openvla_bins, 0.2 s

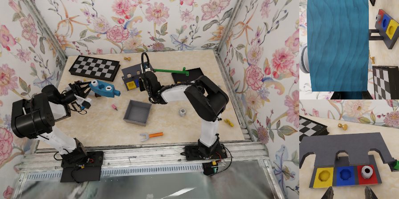R -31 -125 913, -29 -49 82, 95 -26 18, 41. L -313 -76 839, 77 -54 35, 0 55 83, 24. Camera 834, -3 -53 -85

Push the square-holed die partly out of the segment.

103 128 95 129 109 101 113 128 128 128 128 128 128 0
